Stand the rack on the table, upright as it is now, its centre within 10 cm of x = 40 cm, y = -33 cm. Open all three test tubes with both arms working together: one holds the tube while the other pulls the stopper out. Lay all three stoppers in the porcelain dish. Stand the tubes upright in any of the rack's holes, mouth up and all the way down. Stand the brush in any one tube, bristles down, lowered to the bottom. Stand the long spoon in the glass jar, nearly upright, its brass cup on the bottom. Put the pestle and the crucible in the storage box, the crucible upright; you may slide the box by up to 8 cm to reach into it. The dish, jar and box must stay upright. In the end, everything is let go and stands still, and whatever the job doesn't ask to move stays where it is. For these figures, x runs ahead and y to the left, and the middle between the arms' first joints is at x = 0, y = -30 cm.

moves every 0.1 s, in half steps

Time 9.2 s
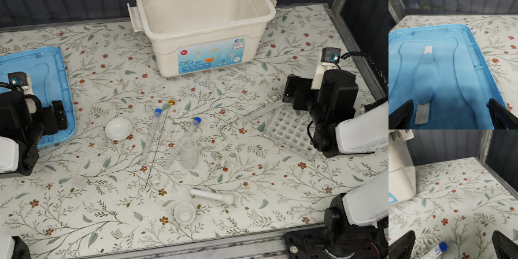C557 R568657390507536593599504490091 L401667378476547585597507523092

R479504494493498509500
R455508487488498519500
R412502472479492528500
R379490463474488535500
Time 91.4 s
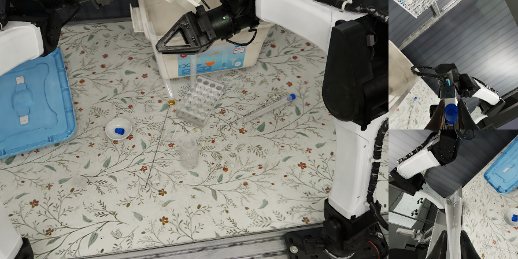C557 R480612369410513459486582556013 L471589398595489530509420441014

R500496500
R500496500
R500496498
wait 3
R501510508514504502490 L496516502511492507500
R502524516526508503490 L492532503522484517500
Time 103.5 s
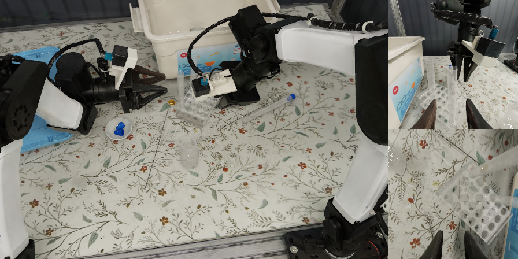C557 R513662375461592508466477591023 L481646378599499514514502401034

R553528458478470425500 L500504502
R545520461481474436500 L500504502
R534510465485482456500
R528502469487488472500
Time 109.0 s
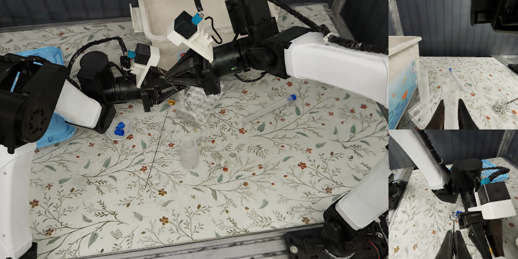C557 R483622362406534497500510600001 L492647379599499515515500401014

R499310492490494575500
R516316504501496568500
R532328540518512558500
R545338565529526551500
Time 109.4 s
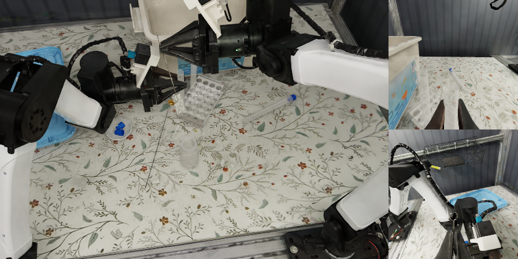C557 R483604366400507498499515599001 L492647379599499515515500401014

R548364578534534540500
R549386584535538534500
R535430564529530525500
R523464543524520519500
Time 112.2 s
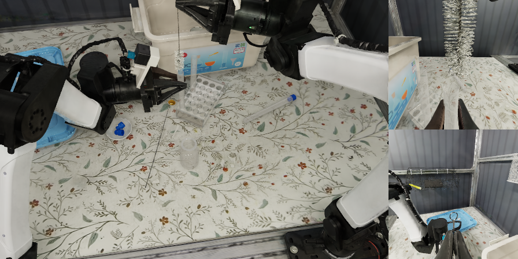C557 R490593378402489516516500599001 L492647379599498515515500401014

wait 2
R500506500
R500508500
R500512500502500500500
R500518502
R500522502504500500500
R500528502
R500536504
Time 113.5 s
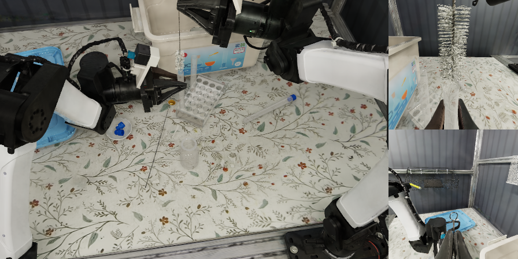C557 R490594378402487516516497599001 L492647379599498515515500401014

R496548504
R496548504
R498548504
R498544504
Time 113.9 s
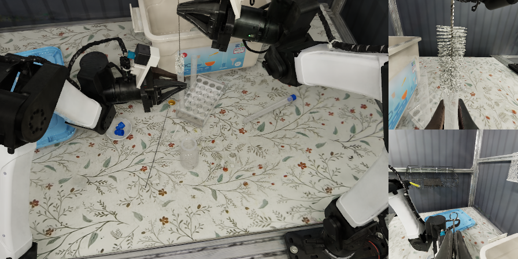C557 R490597378402487516516497599001 L492647379599498515515500401014

R498538502
R498534502
R498534504
R496534504
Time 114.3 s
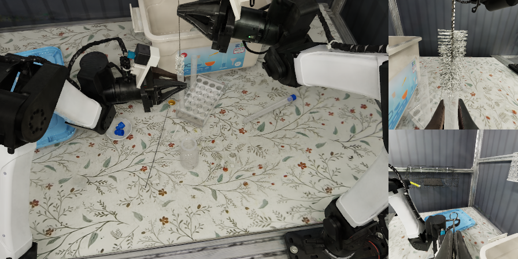C557 R490597378402487516516496599001 L492647379599499515515500401014

R496534504494500495500
R496534504494500495500
R496532504492500495500
R498520502494500497500
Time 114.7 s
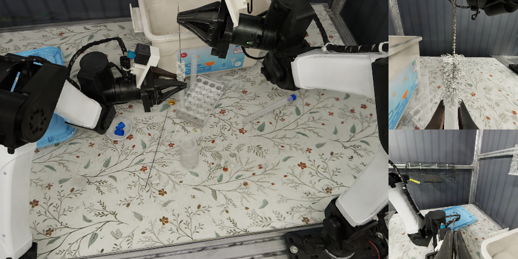C557 R490602379402489516516498599001 L492647379599499516516500401014

R500498500
R500492498
R500492498
R500492498
R500492498
R500492498
R500492498
R500492498
R500492498
R500492498
R502498498
R502504496504500502500
R502516496
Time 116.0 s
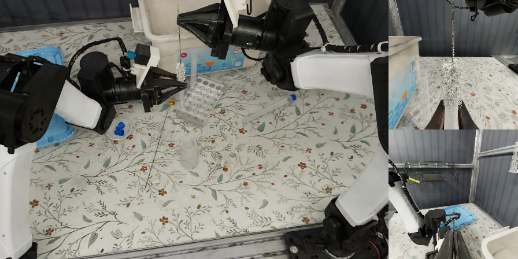C557 R490603379402490516516498599001 L492647379599499515515500401014

R501530494506500505500
R500546496
R500560500
R500568504
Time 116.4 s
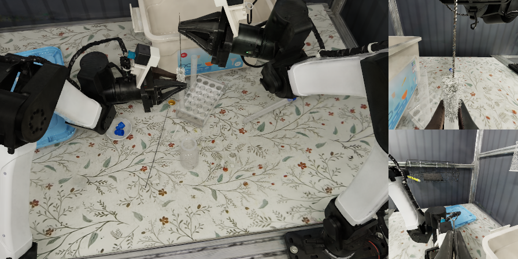C557 R490607378402488516516497599001 L492647379599499515515500401014

R500566504
R498564500
R498562500
R500562500
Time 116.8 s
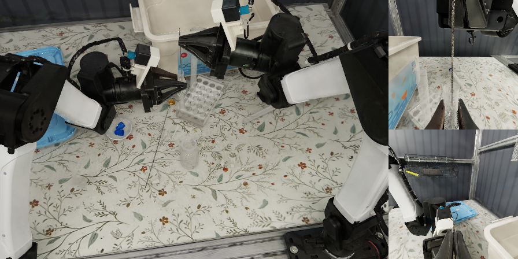C557 R490616379402488516517498599001 L492647379599499515515500401014

R500562500
R500560498
R500558496
R500552496
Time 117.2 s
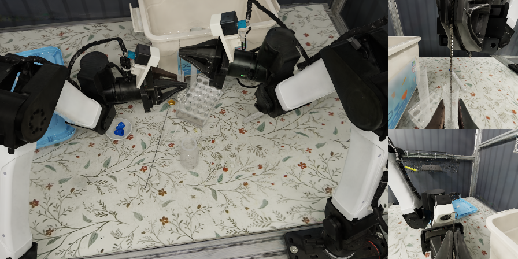C557 R490624379402488516516498599001 L492647379599499515515500401014

R500550496
R500548498
R502542498
R502532498
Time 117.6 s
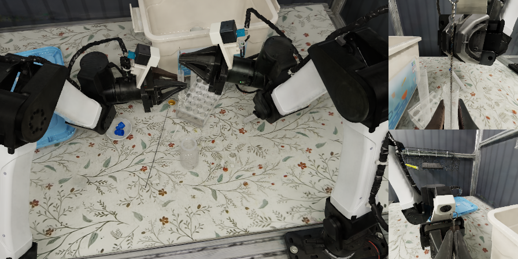C557 R490628379402487515516497599001 L492647379599499515515500401014

R502526496
R502522498
R500522498
R500522498
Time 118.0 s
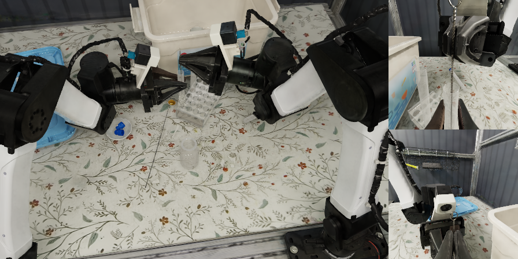C557 R490628379402487515516497599001 L492647379599499515515500401014

R500522498
R502520498
R502514500
R500512500
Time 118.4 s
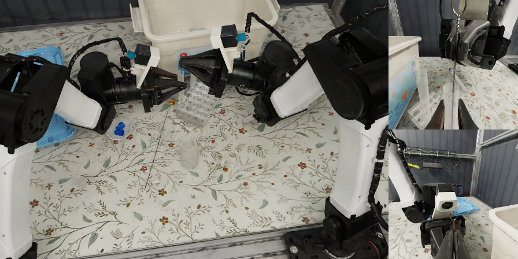C557 R490629378402486515516496599001 L492647379599499515515500401014

R500512502
R500512502
R500512502
R500512502
R500510502
R500510502
R500508502
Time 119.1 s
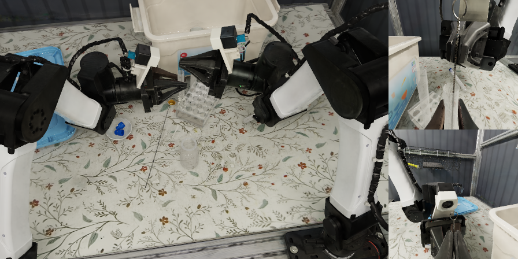C557 R490630378402486515516496599001 L492647379599499515515500401014

R500508502
R500506502
hold
R502492500
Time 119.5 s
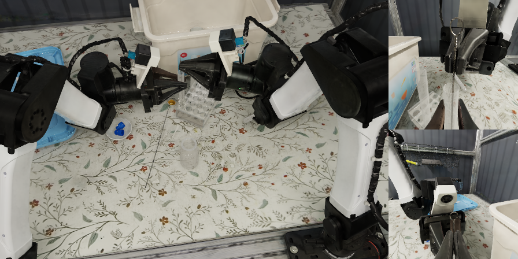C557 R490632378402488516516496599001 L492647379599499515515500401014

R502488500
R502488500
R500490500498498500522
R500490500498498500522
R500488500500498502515
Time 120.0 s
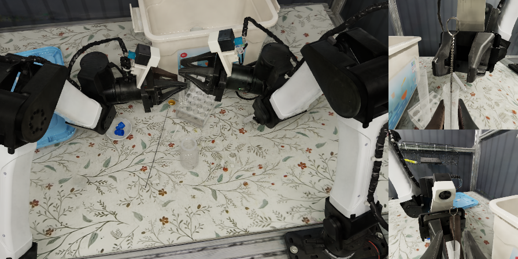C557 R490634379402490516517500599022 L492647379599499515515500401014

R500480496506498505500
R500476496508498505500
R500478496508498505500
R500478496508498503500 L500500502500500500521
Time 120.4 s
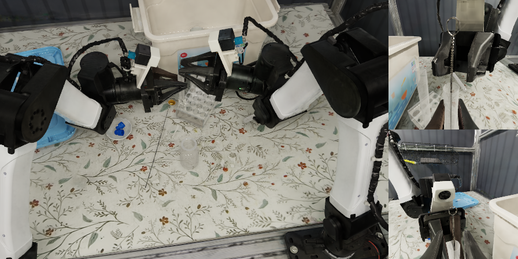C557 R490633379402490516516500599022 L492647379599499515515500401017

R500480498508500503500 L500500500500500500521
R500482498508500503500 L500498500502500500513
R500488500 L500492500506500499500
R500494500 L500490502508500499500
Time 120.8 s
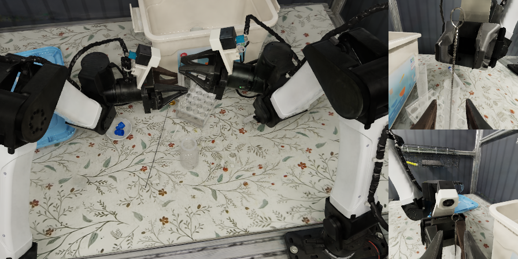C557 R490631378402488516516498599022 L492648379599500515515497401034

L500490500508500499500
R525494495498498500500 L490490497508502499500
R550490487496496498500 L479488494508504499500
R566486501482502498512 L463484488506504499500
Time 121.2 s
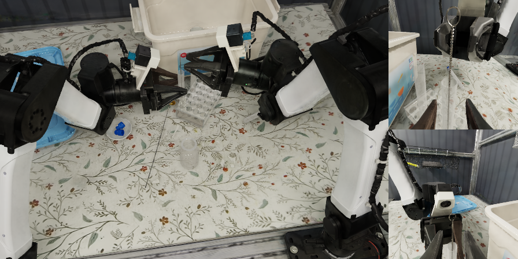C557 R495628379402487516517496599025 L491649378599500514514497401034

R567490511468508497512 L449478488506504499500
R545502529444514494507 L439466491508500499500
R529518543422516491500 L438450495512498497500
R521532549409522490500 L460450496512500497500
